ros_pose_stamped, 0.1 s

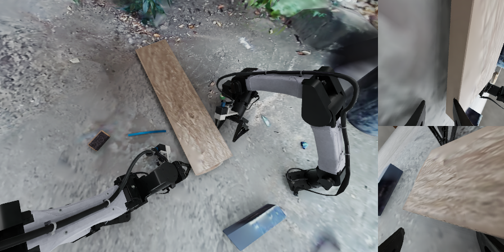R 219 -87 38, -72 52 -45, 68 47 -56, 89. L 107 92 23, 24 -70 -68, 23 -64 74, 32. Camera 60 134 632, 33 -12 -93, -15 -99 8
right_pose: {position: {x: 0.2191, y: -0.0873, z: 0.0375}, orientation: {x: -0.514, y: -0.680, z: 0.014, w: 0.523}}
right_gripper: {position: 0.0888}
left_pose: {position: {x: 0.1071, y: 0.0923, z: 0.0229}, orientation: {x: 0.903, y: 0.154, z: 0.063, w: 0.397}}
left_gripper: {position: 0.0318}

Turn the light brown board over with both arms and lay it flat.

right_pose: {position: {x: 0.2137, y: -0.0680, z: 0.0656}, orientation: {x: -0.486, y: -0.675, z: -0.030, w: 0.555}}
right_gripper: {position: 0.0884}
left_pose: {position: {x: 0.1153, y: 0.0707, z: 0.0350}, orientation: {x: 0.887, y: 0.151, z: 0.069, w: 0.431}}
left_gripper: {position: 0.0184}
